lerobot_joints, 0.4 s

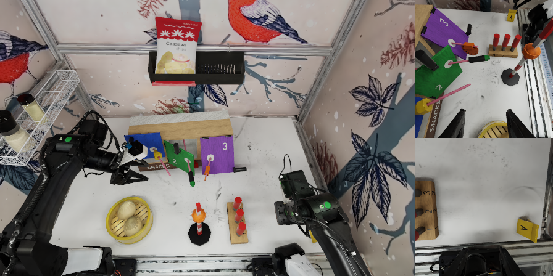R joints 13 44 54 -83 12 10, 137 -309 180, 31 -13 -94, 2 -99 14, 35. L joints -4 77 81 -81 52 75, 233 155 286, 8 -78 -62, -99 -11 1, 45. Camera -116 -31 883, 63 -2 -77, -1 -100 2
{"right_j1.pos": 13.4, "right_j2.pos": 43.9, "right_j3.pos": 53.8, "right_j4.pos": -82.9, "right_j5.pos": 11.7, "right_j6.pos": 9.6, "right_grip.pos": 39, "left_j1.pos": -3.7, "left_j2.pos": 76.7, "left_j3.pos": 80.6, "left_j4.pos": -81.2, "left_j5.pos": 51.8, "left_j6.pos": 74.6, "left_grip.pos": 49}

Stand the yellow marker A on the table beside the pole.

{"right_j1.pos": -22.8, "right_j2.pos": 48.0, "right_j3.pos": 55.1, "right_j4.pos": -80.9, "right_j5.pos": -1.1, "right_j6.pos": -28.8, "right_grip.pos": 38, "left_j1.pos": -3.7, "left_j2.pos": 76.7, "left_j3.pos": 80.6, "left_j4.pos": -81.3, "left_j5.pos": 51.8, "left_j6.pos": 74.6, "left_grip.pos": 50}
